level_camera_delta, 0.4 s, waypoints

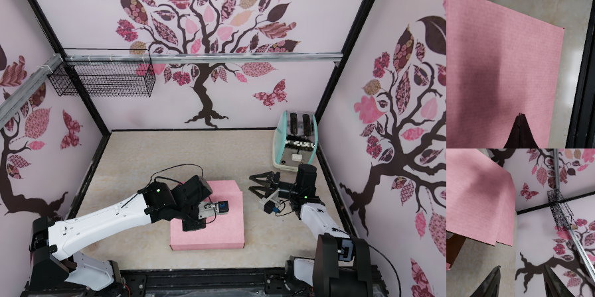R 109 679 421, -95 11 30, -1 -95 30, 47. L -64 701 306, 33 91 24, 14 21 -97, 0. Camera 879, 0 76 65, 100 0 0

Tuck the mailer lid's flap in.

R499509498495500501500 L489537471482484508500
